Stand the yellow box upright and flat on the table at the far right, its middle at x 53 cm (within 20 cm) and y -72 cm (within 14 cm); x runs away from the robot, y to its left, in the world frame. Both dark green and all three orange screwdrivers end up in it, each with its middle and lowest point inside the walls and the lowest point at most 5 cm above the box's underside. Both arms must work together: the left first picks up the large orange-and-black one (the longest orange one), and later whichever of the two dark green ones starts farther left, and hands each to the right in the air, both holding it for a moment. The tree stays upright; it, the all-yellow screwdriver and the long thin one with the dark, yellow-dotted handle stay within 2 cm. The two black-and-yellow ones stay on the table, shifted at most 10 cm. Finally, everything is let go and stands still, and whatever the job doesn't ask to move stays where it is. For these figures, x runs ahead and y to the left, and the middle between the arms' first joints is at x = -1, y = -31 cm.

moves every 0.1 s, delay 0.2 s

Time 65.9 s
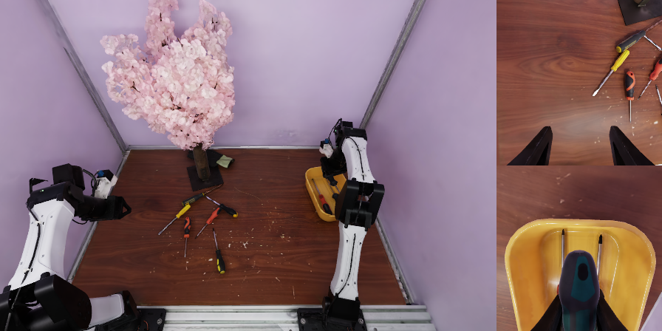C549 R584694410495599515598502521028 L399672355516590541598483499055

R501495501
R500495501
R500496501
R500497501
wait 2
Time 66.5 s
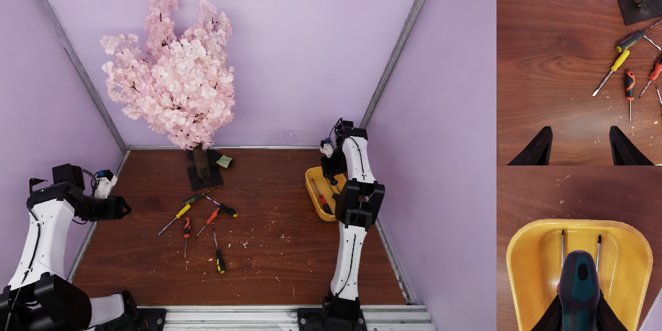C549 R584693410495599516598502520028 L399672355516590541598483499055

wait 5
R497503502500496499490
R495506504501492499490
R491514504501488499490
R488521504501486499490
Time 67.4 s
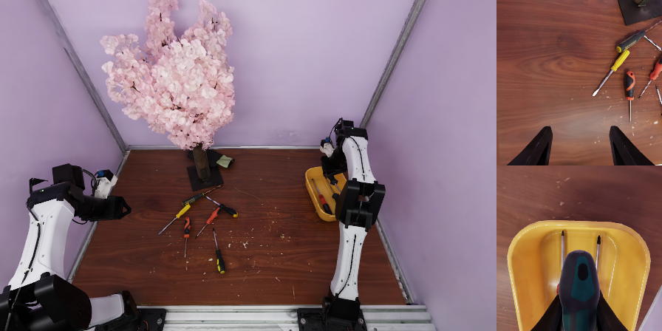C549 R584693411495598517598501521028 L399672355516590541598483499055

R488524504501488499490
R488524507503491500490
R491524508504493500490
R493524507504495500490
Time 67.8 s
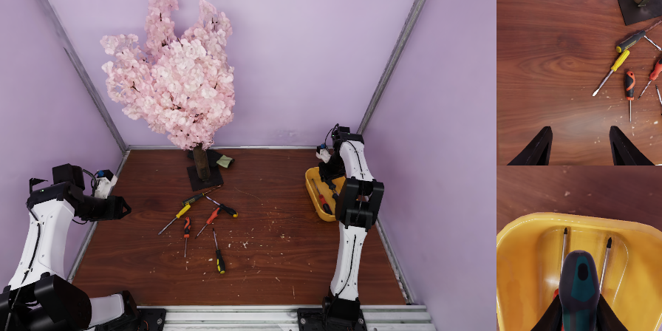C549 R583701409494599514596502529028 L399672355516590541598483499055

R494523506503496500490
R494521505502497501490
R494514504502497501490
R494510503501497501490
